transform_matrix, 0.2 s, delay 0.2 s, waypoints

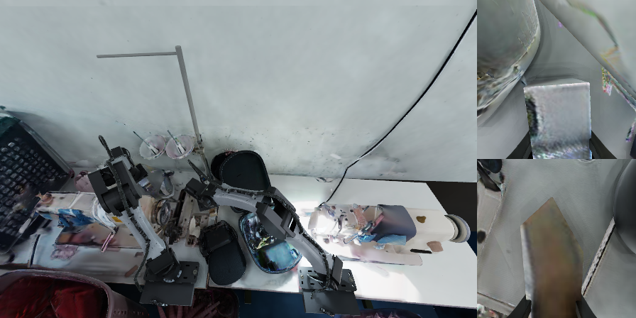R 285 183 29, 39 15 -91, 38 -93 1, 33. L 402 558 36, 35 15 -92, 69 -71 14, 44. Camera -130 22 830, 65 4 -76, 4 -100 -1
right matrix: 0.840 0.377 0.390 0.285 0.345 -0.926 0.153 0.183 0.418 0.006 -0.908 0.029; gripper: 0.033
left matrix: 0.637 0.686 0.351 0.402 0.684 -0.713 0.152 0.558 0.355 0.143 -0.924 0.036; gripper: 0.044

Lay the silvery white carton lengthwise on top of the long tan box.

right matrix: 0.842 0.385 0.379 0.282 0.354 -0.923 0.151 0.182 0.408 0.007 -0.913 0.075; gripper: 0.027
left matrix: 0.645 0.687 0.335 0.368 0.687 -0.713 0.139 0.550 0.335 0.140 -0.932 0.094; gripper: 0.039
